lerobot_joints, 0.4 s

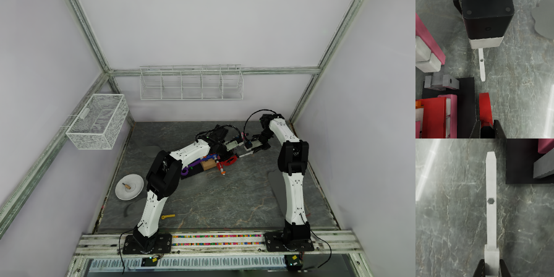R joints 3 144 132 -83 -17 -112, 463 -236 52, -11 30 -95, 92 40 2, 12. L joints -39 124 100 -28 20 27, 399 -87 114, 23 -63 -74, -95 -32 -2, 12. Camera -114 58 871, 64 -2 -77, -2 -100 1
{"right_j1.pos": 2.6, "right_j2.pos": 144.1, "right_j3.pos": 131.6, "right_j4.pos": -83.2, "right_j5.pos": -17.5, "right_j6.pos": -112.4, "right_grip.pos": 13, "left_j1.pos": -38.7, "left_j2.pos": 124.2, "left_j3.pos": 99.9, "left_j4.pos": -27.5, "left_j5.pos": 19.9, "left_j6.pos": 27.2, "left_grip.pos": 13}

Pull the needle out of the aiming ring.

{"right_j1.pos": 2.6, "right_j2.pos": 144.1, "right_j3.pos": 131.7, "right_j4.pos": -83.1, "right_j5.pos": -17.5, "right_j6.pos": -112.4, "right_grip.pos": 0, "left_j1.pos": -38.7, "left_j2.pos": 123.2, "left_j3.pos": 102.0, "left_j4.pos": -31.9, "left_j5.pos": 19.9, "left_j6.pos": 27.1, "left_grip.pos": 0}
